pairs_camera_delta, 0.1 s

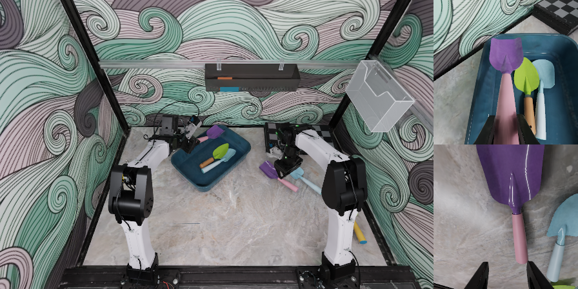R 290 125 929, 3 70 72, 81 -43 39, 44. L -94 -17 968, 50 -4 87, 74 54 -40, 25. Camera 884, 0 -65 -76

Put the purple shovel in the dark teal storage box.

R: position x=+8 y=+1 z=+19 rotation rx=+1.0 ry=-4.9 rz=-5.8 grip=+1 | L: position x=+3 y=+15 z=+1 rotation rx=-3.6 ry=+2.7 rz=+1.7 grip=-25
